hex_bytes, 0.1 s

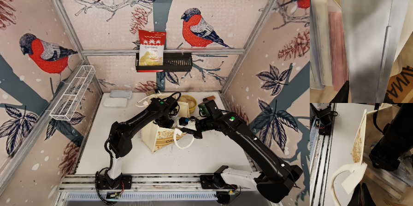R 138 611 315, -70 70 11, 3 -12 99, 4. L 65 727 398, 18 98 1, 75 -13 -65, 36. Camera 887, -1 77 64, 100 1 0

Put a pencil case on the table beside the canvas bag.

800800800800800800FFF8008008008087F3804AB9
